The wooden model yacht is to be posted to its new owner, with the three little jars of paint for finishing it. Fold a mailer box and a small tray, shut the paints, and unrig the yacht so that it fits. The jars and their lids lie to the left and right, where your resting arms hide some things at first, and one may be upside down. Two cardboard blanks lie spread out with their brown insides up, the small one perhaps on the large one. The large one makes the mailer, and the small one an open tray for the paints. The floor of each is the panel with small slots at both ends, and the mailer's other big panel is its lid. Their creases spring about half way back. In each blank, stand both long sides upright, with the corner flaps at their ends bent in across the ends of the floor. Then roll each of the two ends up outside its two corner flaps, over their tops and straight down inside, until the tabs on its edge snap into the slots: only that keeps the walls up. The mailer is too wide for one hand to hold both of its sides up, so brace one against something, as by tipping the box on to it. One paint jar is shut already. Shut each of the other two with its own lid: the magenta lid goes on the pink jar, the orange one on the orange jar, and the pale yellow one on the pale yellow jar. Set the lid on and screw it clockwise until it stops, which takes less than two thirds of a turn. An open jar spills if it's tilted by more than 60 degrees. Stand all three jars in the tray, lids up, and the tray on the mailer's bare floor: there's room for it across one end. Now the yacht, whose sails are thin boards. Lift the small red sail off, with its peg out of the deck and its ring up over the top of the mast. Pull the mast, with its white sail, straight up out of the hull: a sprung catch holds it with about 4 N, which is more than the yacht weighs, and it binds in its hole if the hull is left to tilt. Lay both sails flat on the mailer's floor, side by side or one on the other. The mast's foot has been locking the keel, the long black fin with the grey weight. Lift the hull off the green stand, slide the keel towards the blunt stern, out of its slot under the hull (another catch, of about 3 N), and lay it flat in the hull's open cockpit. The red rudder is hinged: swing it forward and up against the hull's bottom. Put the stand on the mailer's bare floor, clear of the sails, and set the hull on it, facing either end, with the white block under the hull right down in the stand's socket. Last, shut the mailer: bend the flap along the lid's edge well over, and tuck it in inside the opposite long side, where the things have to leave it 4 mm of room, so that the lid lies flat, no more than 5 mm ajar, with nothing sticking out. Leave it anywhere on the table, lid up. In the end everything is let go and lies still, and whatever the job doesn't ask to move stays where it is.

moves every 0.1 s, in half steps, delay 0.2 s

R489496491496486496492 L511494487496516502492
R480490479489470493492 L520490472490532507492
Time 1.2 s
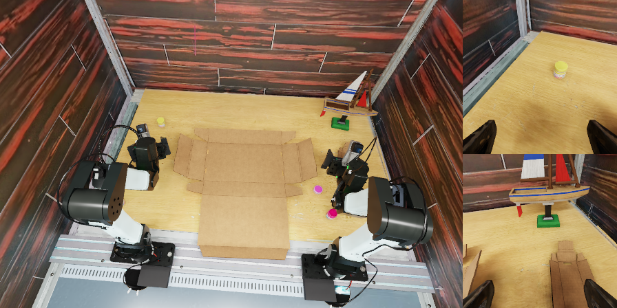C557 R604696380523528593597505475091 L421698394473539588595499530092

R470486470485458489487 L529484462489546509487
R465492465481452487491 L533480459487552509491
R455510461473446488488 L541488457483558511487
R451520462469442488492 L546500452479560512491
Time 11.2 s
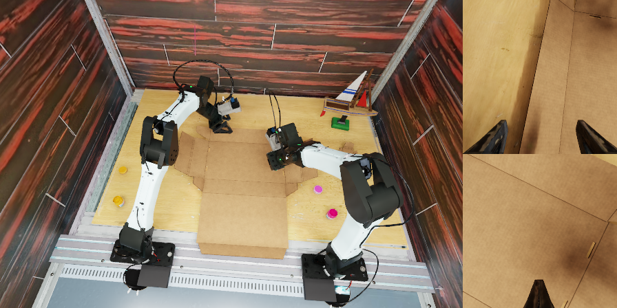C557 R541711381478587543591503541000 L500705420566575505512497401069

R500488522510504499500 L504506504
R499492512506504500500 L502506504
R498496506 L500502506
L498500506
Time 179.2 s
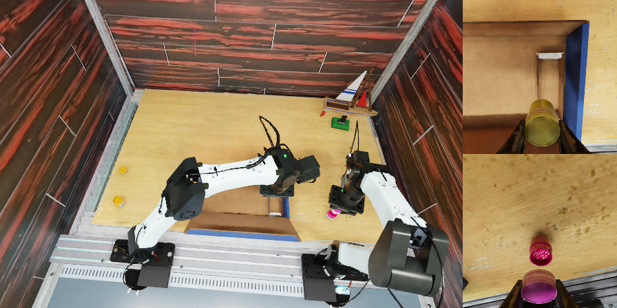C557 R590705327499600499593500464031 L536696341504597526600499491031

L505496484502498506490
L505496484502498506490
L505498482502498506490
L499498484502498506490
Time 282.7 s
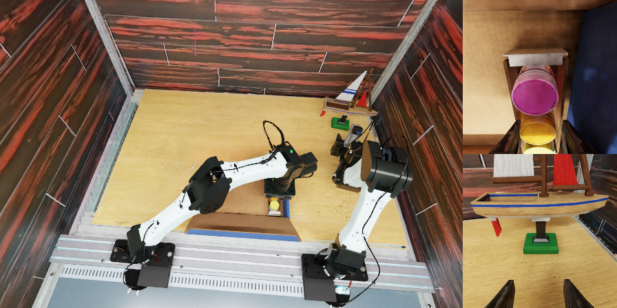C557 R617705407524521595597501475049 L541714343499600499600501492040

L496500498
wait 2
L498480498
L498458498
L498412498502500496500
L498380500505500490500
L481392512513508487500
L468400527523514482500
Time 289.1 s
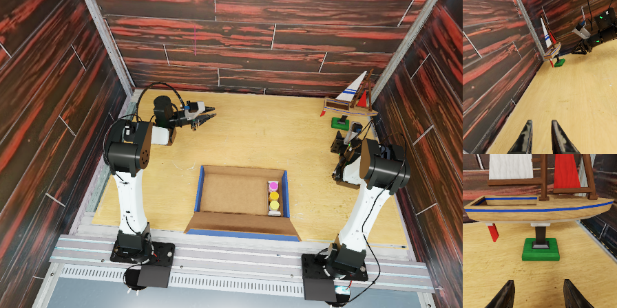C557 R619705413524518595597501475049 L486677415596501527524542413019

R514522553
R512526551496502500500
R510528547
R507530542494502500500
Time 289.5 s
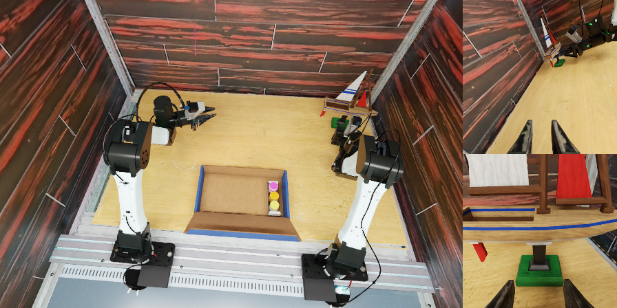C557 R622706423525514596597500475049 L486677415596501527524542413019

R505530538492502501500
R504530532492502501500
R505526534492502501500
R502526528492502501500
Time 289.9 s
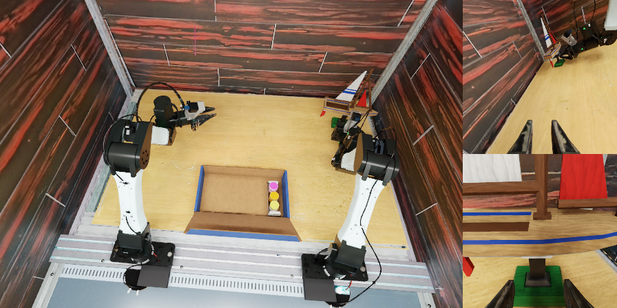C557 R625708430525513596597500475049 L486677415596501527524542413019

R500524520492500501500
R499522516492500501500
R497520514492500501500
R493516513492500501500
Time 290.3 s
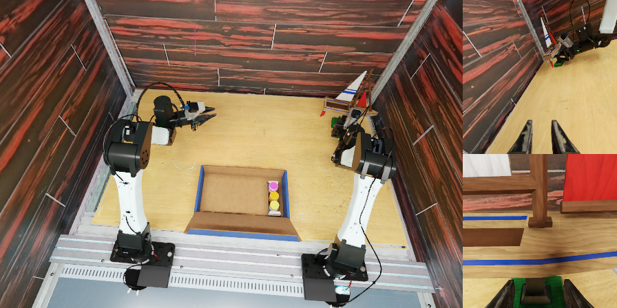C557 R626709435526513596597500474049 L486677415596501527524542413019

R495514514492500501500
R497514516492500501500
R497516514494500500500
R493518509492500501500
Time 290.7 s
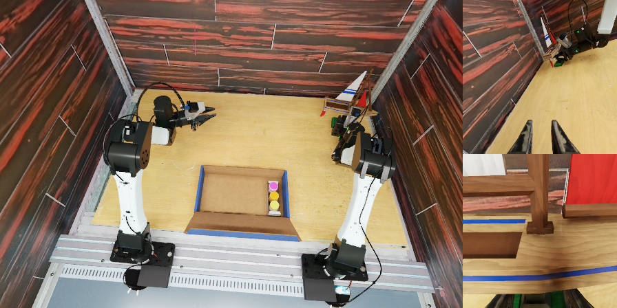C557 R627709437526513596597500474049 L486677415596501527524542413019

R492522503492500501500
R492518503492500501500
R492516503494500500500
R492516503494500500500
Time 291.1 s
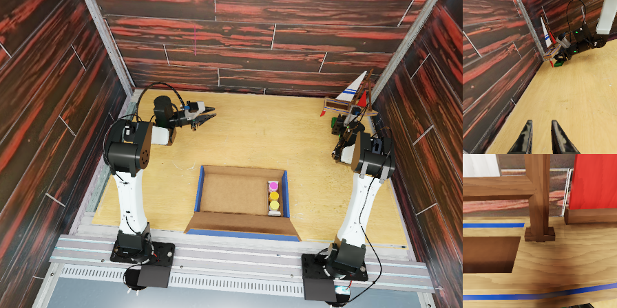C557 R627709438526514596597500474049 L486677415596501527524542413019

R496512500
R494508500
R494504500
R494500502
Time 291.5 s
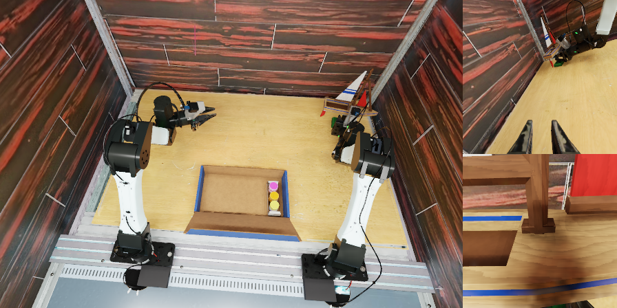C557 R627711438526516595596500474049 L486677415596501527524542413019

hold
hold
hold
hold
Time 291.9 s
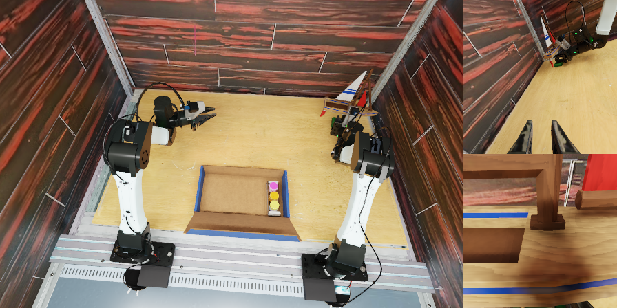C557 R626711438526517595597500474049 L486677415596501527524542413019

R502498500500500500460
R502498500500500500460
R502498500500500500479
R502500500500500500490
R502500500500500500490
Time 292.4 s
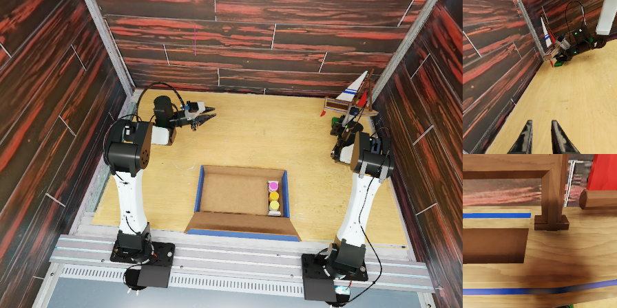C557 R626711438526517595597500474019 L486677415596501527524542413019

R500498500500500500490
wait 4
R481488493500492500490
R461478489500482500490
R434476481500470500490
R410474475500460500490
R392474474502452500490
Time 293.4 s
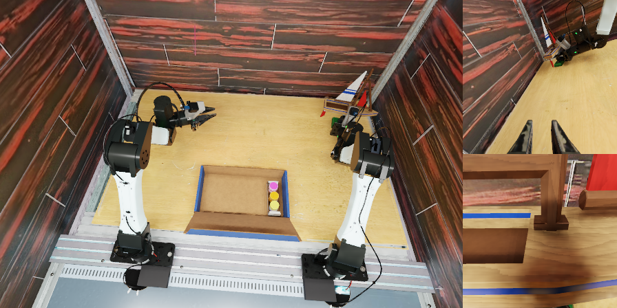C557 R625711437524517595597500475019 L486677415596501527524542413019

R378472477504446500490
R370472478504442502490
R364474476506440502490
R362474475506440502490
